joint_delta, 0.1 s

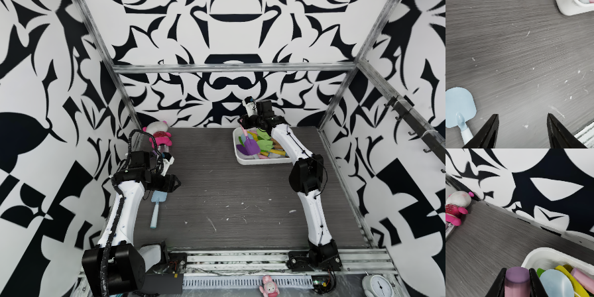R joints 20 141 138 -33 -18 4, 613 -43 205, 64 54 -55, 50 -83 -24, 25. L joints 8 68 59 -58 27 17, 269 265 177, 39 -41 -83, -32 -90 29, 55. Camera -118 63 895, 62 -1 -78, -1 -100 0

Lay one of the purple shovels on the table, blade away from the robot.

R506409394455524425475 L500500500500500500501
